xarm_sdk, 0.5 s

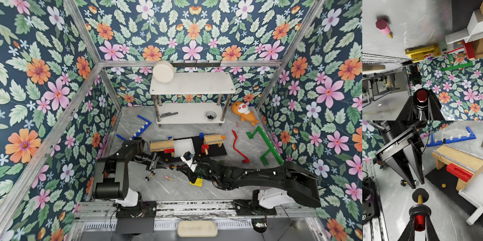R 163 73 151, 35 81 -47, 84 -49 -22, 14. L 195 165 117, -12 -85 -52, 93 -28 24, 21. Camera -125 84 908, 63 -1 -78, -2 -100 0
right.set_servo_cartesian([163.2, 73.2, 151.4, -155.1, -58.5, 38.2])
right.set_gripper_position(126)
left.set_servo_cartesian([194.6, 164.7, 116.6, 154.9, 55.3, 52.2])
left.set_gripper_position(190)

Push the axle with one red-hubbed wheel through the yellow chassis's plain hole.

right.set_gripper_position(0)
left.set_servo_cartesian([198.5, 153.4, 112.7, 153.7, 56.0, 52.4])
left.set_gripper_position(192)
